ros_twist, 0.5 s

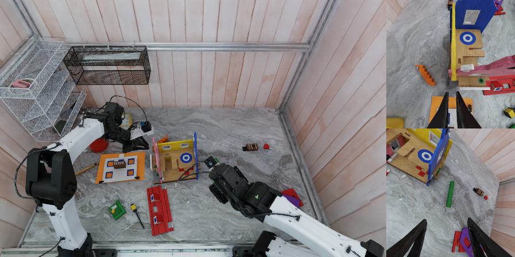R 217 -176 182, 69 8 -72, 48 -80 37, 68. L 389 130 143, 9 -67 -74, -99 -15 2, 15. Camera -124 -62 877, 64 -1 -77, -1 -100 0

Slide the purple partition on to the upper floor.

right_twist: {linear: {x: 0.003, y: -0.098, z: -0.054}, angular: {x: -0.25, y: 0.33, z: 0.25}}
right_gripper: {position: 0.068}
left_twist: {linear: {x: 0.000, y: -0.001, z: 0.001}, angular: {x: 0.00, y: 0.00, z: 0.00}}
left_gripper: {position: 0.015}
